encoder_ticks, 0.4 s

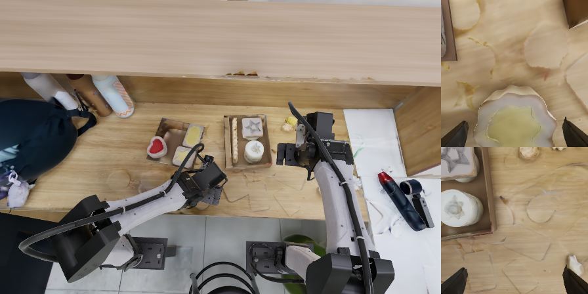R joints -5 79 67 -58 0 -2, 303 -266 163, 34 -1 -94, -3 -100 0, 91. L joints -50 92 49 -34 -9 -34, 219 28 37, 28 -8 -96, -25 -97 1, 91. Camera 20 -33 852, 41 1 -91, 3 -100 1
1995,2952,2806,1390,2044,2022,91,1484,3093,2609,1663,1946,1658,91

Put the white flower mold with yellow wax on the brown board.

1995,2952,2806,1390,2044,2022,92,1484,3108,2609,1664,1951,1664,56
